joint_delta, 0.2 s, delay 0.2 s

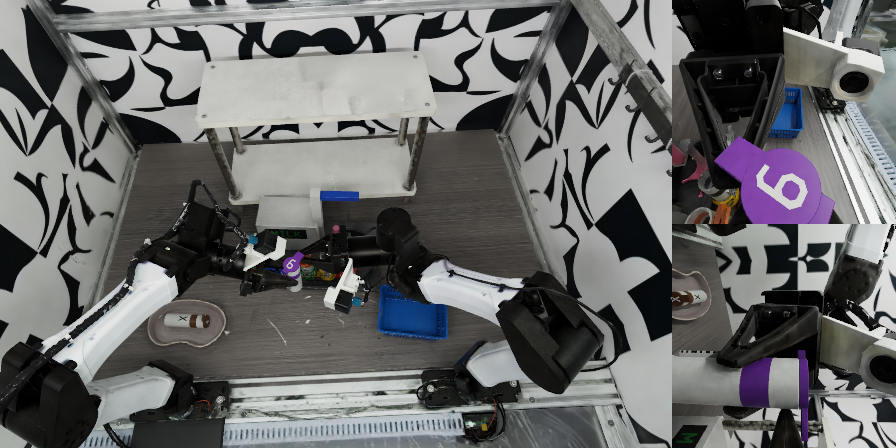R joints 38 80 36 40 -51 -91, 207 29 258, 0 100 -4, 4 4 100, 0. L joints -27 69 49 -29 61 45, 183 50 230, -10 -92 -37, -99 11 1, 33. Camera -144 -34 933, 53 -1 -85, -5 -100 -2

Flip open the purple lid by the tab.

R509471535428516497500 L500497497502496498486
